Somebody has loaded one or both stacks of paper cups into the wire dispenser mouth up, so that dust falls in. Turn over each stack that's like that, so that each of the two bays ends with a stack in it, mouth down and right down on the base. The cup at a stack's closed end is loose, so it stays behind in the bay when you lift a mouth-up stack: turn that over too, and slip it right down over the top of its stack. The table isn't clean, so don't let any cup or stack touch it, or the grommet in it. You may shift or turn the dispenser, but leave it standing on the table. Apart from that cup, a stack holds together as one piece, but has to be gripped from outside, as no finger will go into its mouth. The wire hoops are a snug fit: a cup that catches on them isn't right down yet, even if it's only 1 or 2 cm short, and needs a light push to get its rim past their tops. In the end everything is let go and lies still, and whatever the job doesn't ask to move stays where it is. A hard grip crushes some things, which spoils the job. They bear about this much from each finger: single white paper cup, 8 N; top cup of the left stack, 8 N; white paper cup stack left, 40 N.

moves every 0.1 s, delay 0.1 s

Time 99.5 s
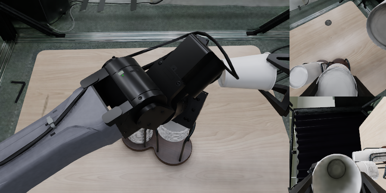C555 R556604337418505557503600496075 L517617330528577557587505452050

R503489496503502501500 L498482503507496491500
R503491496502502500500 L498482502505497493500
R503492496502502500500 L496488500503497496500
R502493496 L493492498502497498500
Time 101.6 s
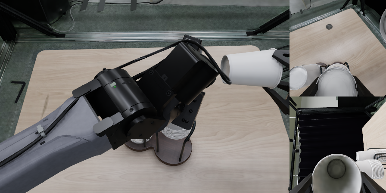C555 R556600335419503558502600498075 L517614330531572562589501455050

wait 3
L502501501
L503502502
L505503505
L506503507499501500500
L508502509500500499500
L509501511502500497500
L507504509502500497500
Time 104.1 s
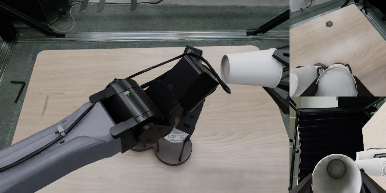C555 R557601336419503558502600498075 L518623333529572562590502456050

L501496500
L501495499
L501496499
L500496499
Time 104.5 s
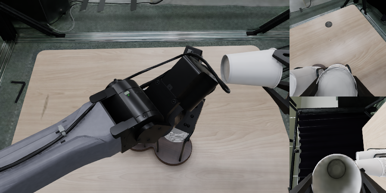C555 R557601336419503558502600498075 L518623333530572562589501455050

L500497499
L500498499
hold
hold
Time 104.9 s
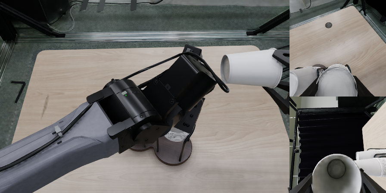C555 R557601336419503558502600498075 L518622333531572563589501455050

hold
L502502501
L504504502501500498500
L503515502
L502526501
L503533501
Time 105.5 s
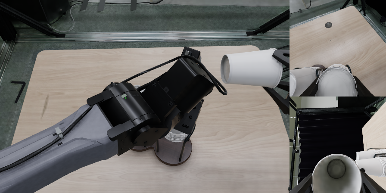C555 R557601336419503558502600498075 L518625333532571563589500455050

L503535501
L503533502
L503531503503500498500
L504526503503500497500
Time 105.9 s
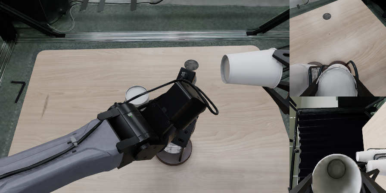C555 R557601336419503558502600498075 L517639332531573561589501454050

L504522503503500497500
L505514503503499498500
L504508503
L502505502501499500514
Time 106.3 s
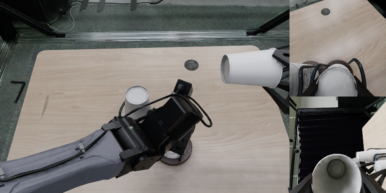C555 R557601336419503558502600498075 L517645332533571562589499454050

L498509501499499502506
L496510499499499503500
L497511498499499504500
L494508496498499505500
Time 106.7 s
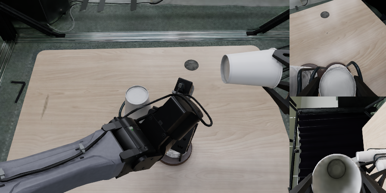C555 R557601336419503558502600498075 L518645332534570563589498454057

L492504495497499506500
L491488494497499506535
L491471492497499506535
L493448491496500504522
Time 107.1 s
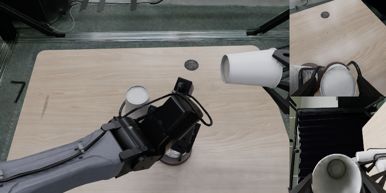C555 R557601336419503558502600498075 L518642332534569563589498454080

L493442489495500504500
L493435490493498497500
L491434489491497490500
L494441490489494476500
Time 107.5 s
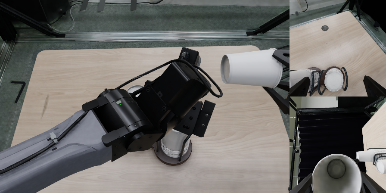C555 R557601336419503558502600498075 L520619332539566563588492454091

L498446493487491464500
L505466492485489455500
L514480492484489448500
L521496492483489445500
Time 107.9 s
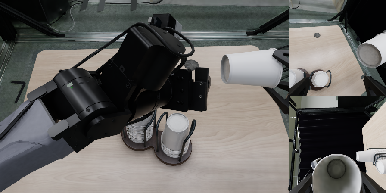C555 R557601336419503558502600498075 L518600330556555562583458463091

L527497496484489442500
L528488501487486438500
L526478502490484436500
L525471500492485439500
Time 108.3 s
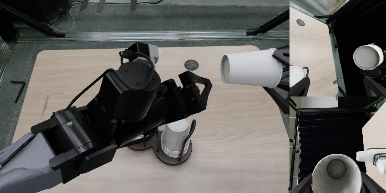C555 R557601336419503558502600498075 L521606329570536562556418485091

L523467498494487444500
L517469501496489456500
L513480503496491468500
L511498504495494482500
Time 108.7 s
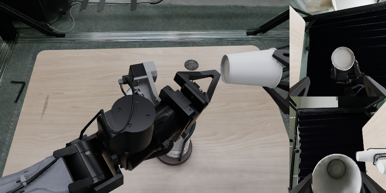C555 R557601336419503558502600498075 L526598326574505567512401494091

L510513503494496493500
L509519503495498499500
L508521504495498501500
L508522504496498502500
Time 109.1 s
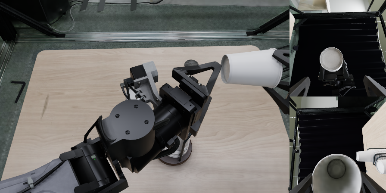C555 R557601336419503558502600498075 L526594326573497569499400496091

L508523504496498503500
L508523504496498503500
L508523504496498503500
L506520503496498503500
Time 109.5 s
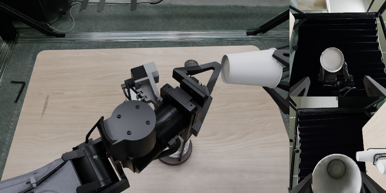C555 R557601336419503558502600498075 L527596326572498569499400497091

L503512502498499502500
L500504501
hold
hold
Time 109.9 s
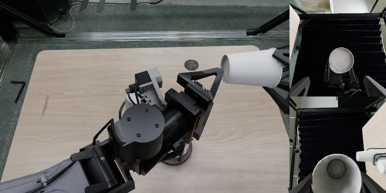C555 R557601336419503558502600498075 L528599327572501570501400500091

L502501505499498502500
L503501509498495504500
L510498517498494504500
L515491522499494503500
L521488522500499502500
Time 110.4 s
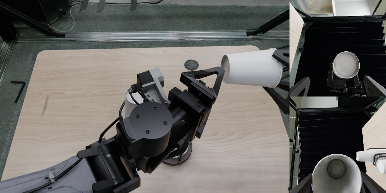C555 R557601336419503558502600498075 L530601330569504573504400501091

L523492521500502502500
L518495518500503502500
L513495516
L505493512501501500500
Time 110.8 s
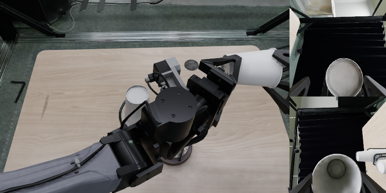C555 R557601336419503558502600498075 L538600335568504573504400501091

L502488509
L501488505
L501487505
L501489505502501499495
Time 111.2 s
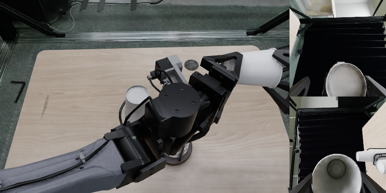C555 R557601336419503558502600498075 L538600336568504574504400501091

L501490505501501499495
L501490504501501500491
L501490505501501499491
L500491503501501500491
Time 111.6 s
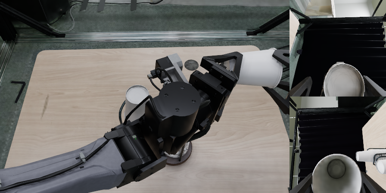C555 R557601336419503558502600498075 L538599337567503574503400501082

L500497502501501501491
L501502500500501502491
L502503499500501502491
L501502499500501501491
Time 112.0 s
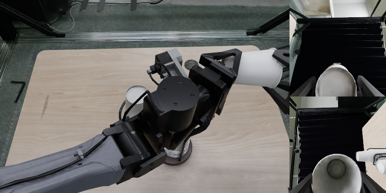C555 R557601336419503558502600498075 L538597338568502574502400500069

L501501500500500501491
L500499500501500501493
hold
hold
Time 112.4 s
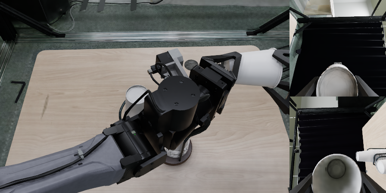C555 R557601336419503558502600498075 L539597337568503573503400501059

hold
R500500500500500500516
R500500500500500500516
R500501500500500500510
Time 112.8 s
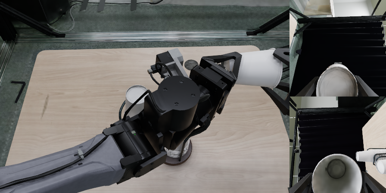C555 R557601336419503558502600498086 L539597337568503573504400500059

L499499499
R503501497499499500500 L495502497499501501500
R505502495499498501500 L490505494498502503500
R512503493 L482506491500504512500
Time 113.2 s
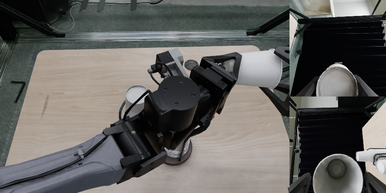C555 R557601336419503558502600498091 L539598337568503573505400500059

R519503490498498501500 L473505487502506521500
R523502489498498501500 L464503485505508537500
R522502487498497501500 L462504483508511549500
R515502486499495501500 L461503483510512560500
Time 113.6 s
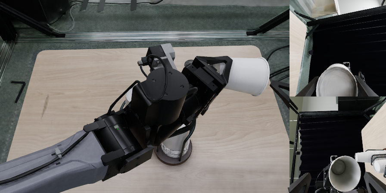C555 R564601335421503561502600498091 L533599336570516570527404496059

R510500487499494501500 L460501484512512566500
R504499491500495500500 L461504483512514570500
R501499495501497499500 L462513484511514574500
R500500496 L469533488509513576500
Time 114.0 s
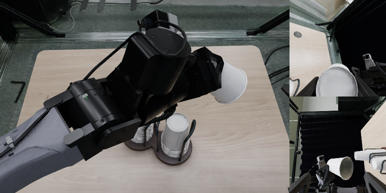C555 R568600333420503560502600498091 L526592334562541567571434475059

R500501496 L473552491508511578500
R499501496 L480566491506509567500
R500500496 L483564495508507554500
R500500496 L483556498507504536500
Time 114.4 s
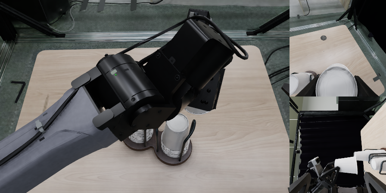C555 R568600333420503560503600499091 L524603332537564567591491459059

R499500496 L486551500506501523500
R499501497 L490537499504500513500
R499501497 L495517498504500505500
R500500498 L499497498505499499500
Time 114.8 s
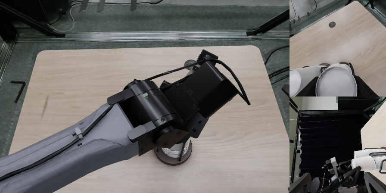C555 R568601332420503559503600499091 L520623331521572566587517454059

L500491498505498498500
L499490498505498498500
L498490498505498498500
L497490498505498498500
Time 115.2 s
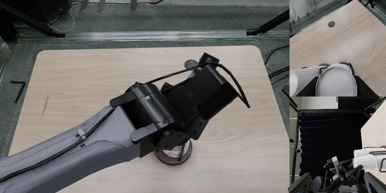C555 R568601332419503559502600498091 L520624331521572566587518453059

L497490498504498498500
L497490498504498499500
L497489499503498498500
L497492499502498498500
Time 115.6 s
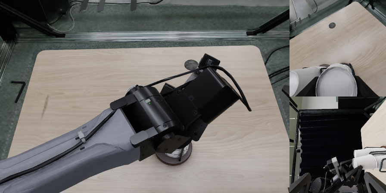C555 R568601332419503559502600498091 L520623331521570568587519454059

L498497500
hold
L500504500
L500504500
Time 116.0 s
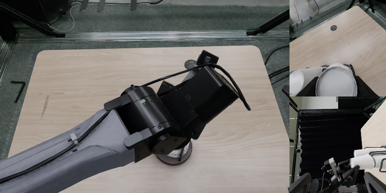C555 R568601332419503559502600498091 L520620331521568570587518455059

L501503500
L501502500
L501502500
hold
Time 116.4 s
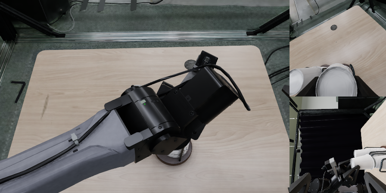C555 R568601332419503559502600498091 L519621331521569570588518456059

L501502500
L501502500
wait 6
L503502501500501500500
L505501503501501498500
L505506503
L505510503
L503516502
L502517502
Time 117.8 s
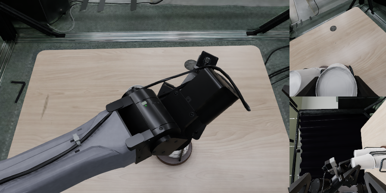C555 R568601332419503559502600498091 L520622332522568570588517456059

L502516501
L502515501
L502511501
L502507501
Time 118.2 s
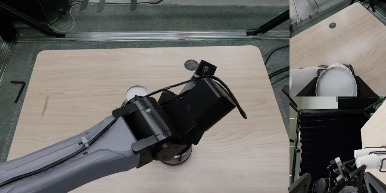C555 R568601332419503559502600498091 L520628332521569570588518456059

L500505499500500501500
L497506496499500504500
L502505497500500501500
L506504498501500499500
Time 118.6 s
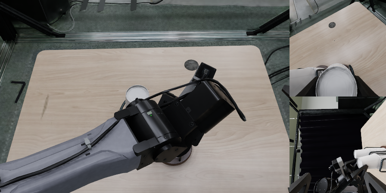C555 R568601332419503559502600498091 L521629332521568570588518456059

L506508499
L505513500500500499500
L504516500499501497500
L504518499497501495500
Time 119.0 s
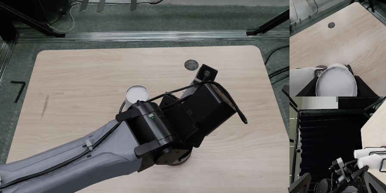C555 R568601332419503559502600498091 L521630331522568570588517456059

L501514499497501495500
L497507500497500495500
L498502500497501495500
L499498499498501495500
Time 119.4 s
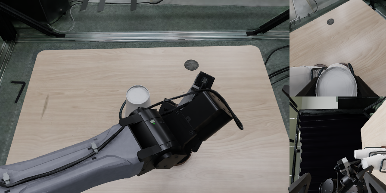C555 R568601332419503559502600498091 L521635331521569569588517456059

L500496499499501495500
L500495499499501496500
L500495499499501496500
L500494498499501496500
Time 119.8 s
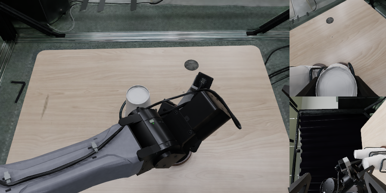C555 R568601332419503559502600498091 L521636331522570568588516455059

L500494499500501496500
L500494499500500497500
L501495500
L502497500
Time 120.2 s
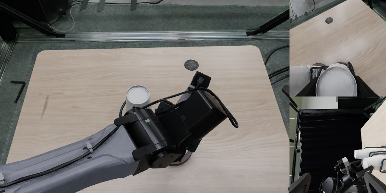C555 R568601332419503559502600498091 L520635331524570567588513455059

L502497500
L501497501
L501497501
L501497501
L502497500
L502497500
L501498501
L501498501
L501498501
L502498500
L501498501
L501498501
L501498501
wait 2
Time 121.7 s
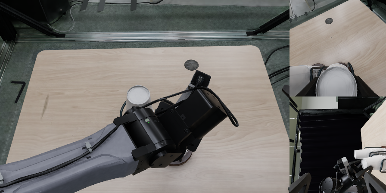C555 R568601332419503559502600498091 L521634331524570567589512455059

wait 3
L501500501499501497500
L502499501499502494500
L501503501497502492500
L497507501497502490500
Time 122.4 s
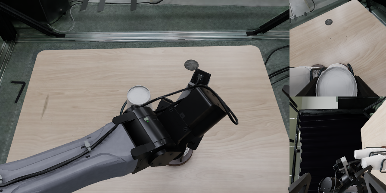C555 R568601332419503559502600498091 L521633331526569567589510455059

L495519499496502491500
L495528499496501493500
L496533500497500496500
L496535501499499499500
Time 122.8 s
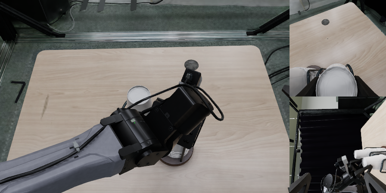C555 R568601332419503559502600498091 L520636332534568565589500453058

L496529501
L496525502
L494521501499499502505
L492521499497499504505
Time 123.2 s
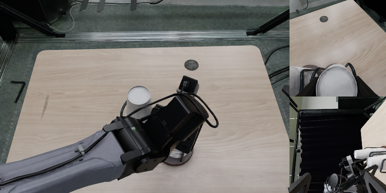C555 R568601332419503559502600498091 L520641332535568565588499453059

L492521498497499504500
L491521498497499505500
L489520496496499506500
L487519495495499507500
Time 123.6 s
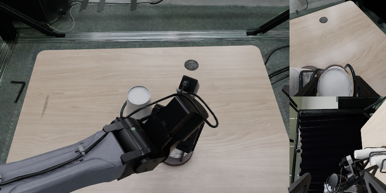C555 R568601332419503559502600498091 L521641332536567565588498453062

L485507492496498508529
L482494490496498508529
L479478481497498507515
L476464474499498506500
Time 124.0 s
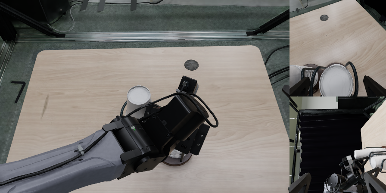C555 R568601332419503559502600498091 L519640331534569564589499454091

L473463467499497506500
L473470463499498507500
L478486470498498507500
L481497478497498507500
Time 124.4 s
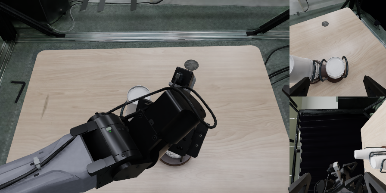C555 R568601332419503559502600498091 L516623323538566565588496453091

L485506489497497508500
L487509494498497508500
L488509496499498507500
L489510496499498507500
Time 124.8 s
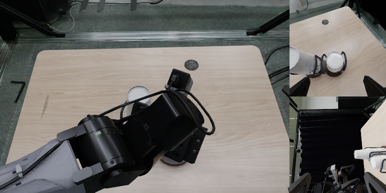C555 R568601332419503559502600498091 L514621319537568564588495453091

L489510497499498507500
L489510497499498507500
L491509497500498506500
L493507498500499505500
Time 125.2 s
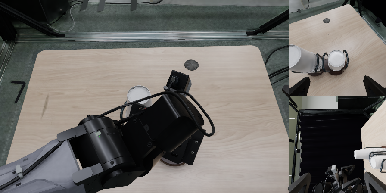C555 R568601332419503559502600498091 L513622319535569564589498454091

L495506499500499503500
L496505500
L498505500
L499504499
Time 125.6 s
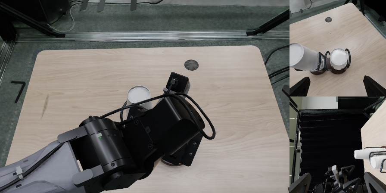C555 R568601332419503559502600498091 L512623319532569564589500455091

L499504499
L500502499
hold
hold
